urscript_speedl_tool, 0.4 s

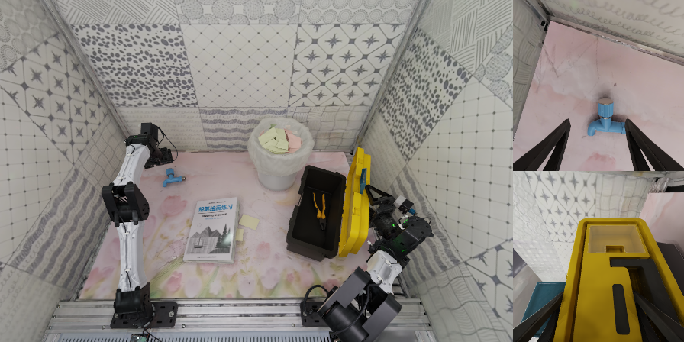R 358 636 414, -28 4 96, 7 100 -2, 86. L -439 785 695, -14 90 40, 95 1 32, 74. Camera 887, 0 77 63, 100 0 0

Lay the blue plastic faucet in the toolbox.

speedl(in_tool([0.000, 0.000, 0.000, 0.00, 0.00, 0.00]), a=5) # right
rq_move(133) # right
speedl(in_tool([-0.003, 0.005, -0.001, 0.00, -0.01, -0.01]), a=5) # left
rq_move(55) # left
